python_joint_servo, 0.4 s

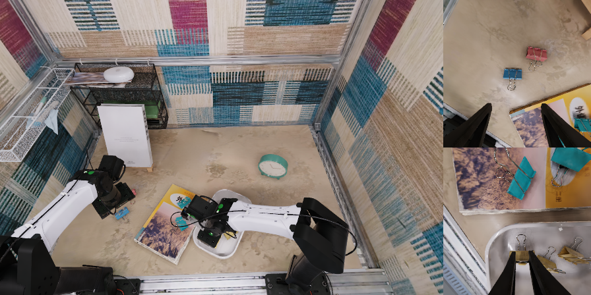R joints 62 91 56 -39 1 -1, 157 -19 71, 13 25 -96, 89 -46 0, 19. L joints -7 77 55 -57 -10 -47, 259 305 115, 19 16 -97, 64 -76 0, 74. Camera -120 -75 884, 63 0 -77, -3 -100 -2
right.servo_j([1.078, 1.580, 0.975, -0.679, 0.013, -0.014])
right.gripper.move(0.019)
left.servo_j([-0.120, 1.345, 0.967, -1.002, -0.182, -0.814])
left.gripper.move(0.074)

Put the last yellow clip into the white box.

right.servo_j([1.067, 1.624, 0.949, -0.618, 0.011, -0.016])
right.gripper.move(0.000)
left.gripper.move(0.075)
